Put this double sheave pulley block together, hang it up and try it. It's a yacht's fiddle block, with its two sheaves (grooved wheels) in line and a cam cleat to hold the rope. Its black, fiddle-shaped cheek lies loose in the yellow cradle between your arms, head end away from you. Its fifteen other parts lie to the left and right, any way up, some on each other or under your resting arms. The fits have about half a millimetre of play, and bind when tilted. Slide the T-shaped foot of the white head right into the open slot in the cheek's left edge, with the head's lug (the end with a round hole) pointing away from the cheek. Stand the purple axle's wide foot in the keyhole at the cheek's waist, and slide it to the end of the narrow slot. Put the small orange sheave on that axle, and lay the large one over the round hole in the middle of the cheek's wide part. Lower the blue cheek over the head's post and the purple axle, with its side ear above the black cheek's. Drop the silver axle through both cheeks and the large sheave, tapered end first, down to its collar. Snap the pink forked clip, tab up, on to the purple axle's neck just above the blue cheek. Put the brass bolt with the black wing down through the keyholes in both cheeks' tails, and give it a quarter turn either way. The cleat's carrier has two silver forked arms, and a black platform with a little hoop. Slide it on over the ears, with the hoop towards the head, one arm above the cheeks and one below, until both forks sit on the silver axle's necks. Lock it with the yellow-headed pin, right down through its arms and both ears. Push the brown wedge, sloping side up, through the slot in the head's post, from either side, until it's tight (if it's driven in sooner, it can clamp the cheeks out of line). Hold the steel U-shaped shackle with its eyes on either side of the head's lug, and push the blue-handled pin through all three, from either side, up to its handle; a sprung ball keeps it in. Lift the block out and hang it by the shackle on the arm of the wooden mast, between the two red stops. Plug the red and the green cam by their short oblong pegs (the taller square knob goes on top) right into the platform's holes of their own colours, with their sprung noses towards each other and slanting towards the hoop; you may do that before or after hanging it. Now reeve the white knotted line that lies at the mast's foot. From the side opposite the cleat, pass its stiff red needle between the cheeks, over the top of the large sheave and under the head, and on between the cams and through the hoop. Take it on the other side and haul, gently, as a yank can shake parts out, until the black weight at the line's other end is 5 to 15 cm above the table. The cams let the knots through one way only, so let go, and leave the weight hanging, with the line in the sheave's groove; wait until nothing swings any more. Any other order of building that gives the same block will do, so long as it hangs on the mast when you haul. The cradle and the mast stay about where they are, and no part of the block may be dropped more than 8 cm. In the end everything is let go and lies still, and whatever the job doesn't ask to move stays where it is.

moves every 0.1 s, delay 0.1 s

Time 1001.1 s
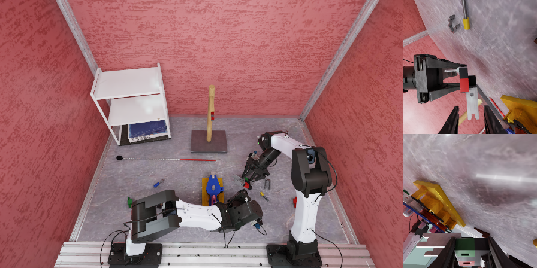C550 R554716354443574464582551475040 L547707335537553577439576477030

R483495497494504504490
R483495497494504504490
R483495497494503504490
R487496498495503504490
R490496498496503504490
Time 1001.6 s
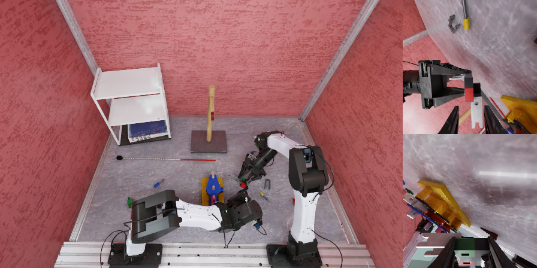C550 R550716354441571462581552472040 L547707335537553577439576477030

R493496498496503503490
R493496498496503503490
R494496498497502503490
R494496498497502503490
R495497498497502502490
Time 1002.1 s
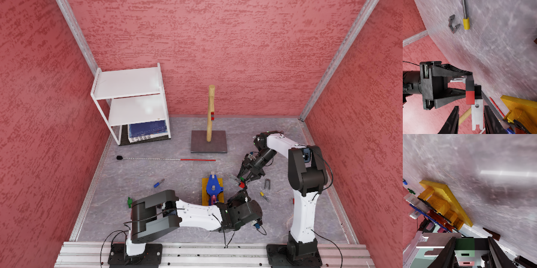C550 R549716354440570462580552470040 L547707335537553577439576477030

R496498498498501502490
R497499499
hold
hold
hold
